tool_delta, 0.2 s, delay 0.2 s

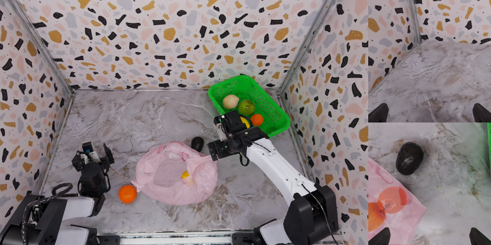R 158 776 401, -14 93 34, 93 1 36, 91. L -356 802 408, -39 18 90, 92 9 38, 94. Camera 924, 1 83 56, 100 -1 0

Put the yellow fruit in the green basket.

R437392506494502509501 L500500500
